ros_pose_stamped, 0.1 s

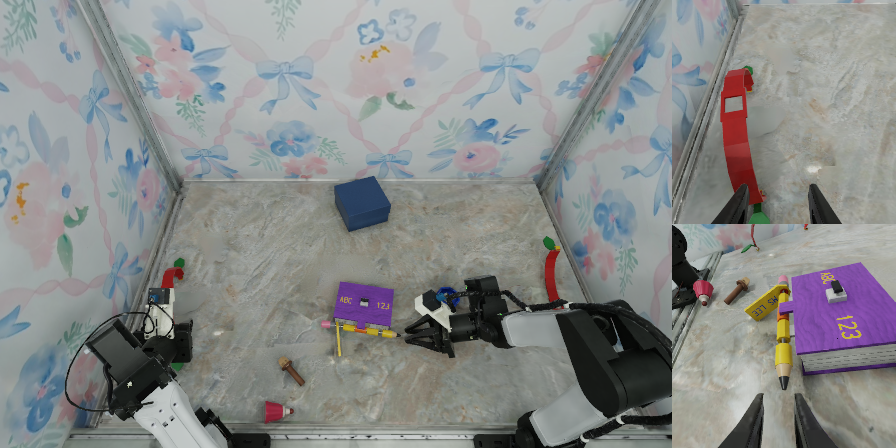R 224 -92 49, 2 91 -41, 96 -13 -26, 22. L 213 396 129, 80 4 -60, 3 -100 -3, 42. Camera -119 70 881, 62 0 -78, 0 -100 0
right_pose: {position: {x: 0.2242, y: -0.0923, z: 0.0490}, orientation: {x: -0.676, y: -0.495, z: -0.332, w: 0.433}}
right_gripper: {position: 0.0216}
left_pose: {position: {x: 0.2134, y: 0.3964, z: 0.1287}, orientation: {x: -0.895, y: -0.008, z: -0.445, w: 0.020}}
left_gripper: {position: 0.0422}

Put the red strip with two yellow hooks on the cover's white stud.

right_pose: {position: {x: 0.2241, y: -0.0923, z: 0.0490}, orientation: {x: -0.676, y: -0.495, z: -0.331, w: 0.433}}
right_gripper: {position: 0.0213}
left_pose: {position: {x: 0.2155, y: 0.4205, z: 0.1246}, orientation: {x: -0.887, y: -0.063, z: -0.454, w: 0.047}}
left_gripper: {position: 0.0433}
